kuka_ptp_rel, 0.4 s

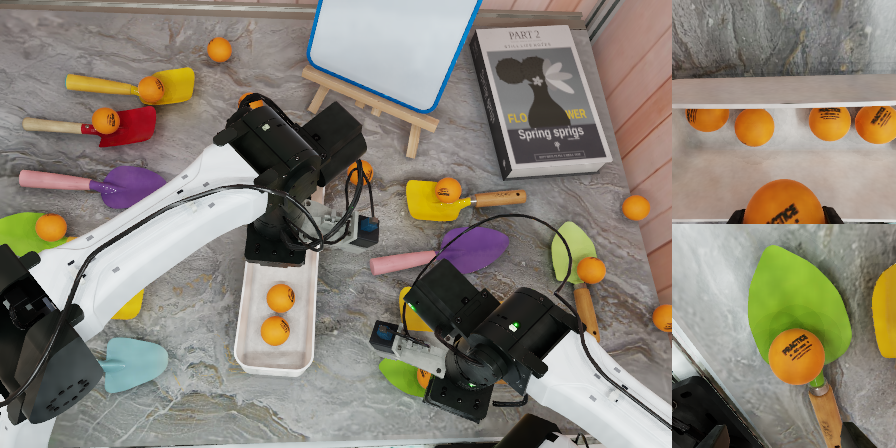R joints 39 60 42 -72 1 -28, 109 -217 84, -1 -1 -100, 93 -38 0, 56. L joints -49 119 113 -81 -1 47, 273 -5 135, 4 -3 -100, -99 11 -5, 38. Camera -4 0 856, 38 -10 -92, -4 -100 9

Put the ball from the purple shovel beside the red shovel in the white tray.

R: PTP_REL {A1 -0.46, A2 -0.40, A3 -0.42, A4 -0.07, A5 -0.08, A6 -0.93}
R: GRIP(56.6)
L: GRIP(34.7)
